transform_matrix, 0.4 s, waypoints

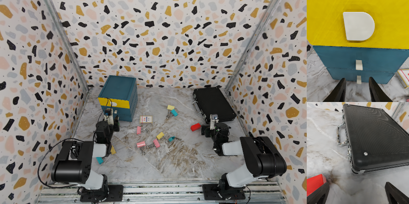R 365 -323 60, 88 -13 -46, -6 -98 17, 89. L 383 291 121, 97 -5 -24, -5 -100 1, 36. Camera -147 76 874, 66 -3 -75, -1 -100 3
right matrix: 0.479 -0.056 0.876 0.365 0.120 -0.984 -0.129 -0.323 0.870 0.166 -0.465 0.060; gripper: 0.089
left matrix: 0.238 -0.048 0.970 0.383 -0.006 -0.999 -0.048 0.291 0.971 0.006 -0.238 0.121; gripper: 0.036

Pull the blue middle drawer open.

left matrix: 0.238 -0.040 0.970 0.421 -0.021 -0.999 -0.036 0.287 0.971 -0.012 -0.239 0.118
